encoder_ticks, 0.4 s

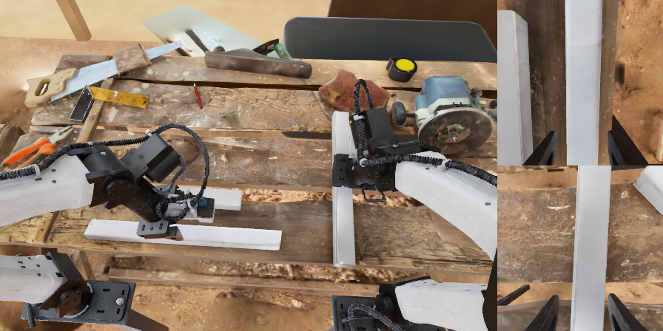R joints 15 76 42 -30 4 16, 291 -243 67, 44 5 -90, -2 -100 -6, 47. L joints -43 73 42 -45 14 46, 148 118 63, 0 -33 -94, -100 0 0, 48. Camera -96 -41 698, 53 3 -84, 6 -100 0
2219,2912,2522,1710,2092,2233,47,1561,2881,2523,1534,2210,2568,48

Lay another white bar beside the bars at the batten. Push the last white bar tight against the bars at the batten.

2234,2941,2521,1765,2156,2254,47,1561,2881,2523,1534,2210,2568,48
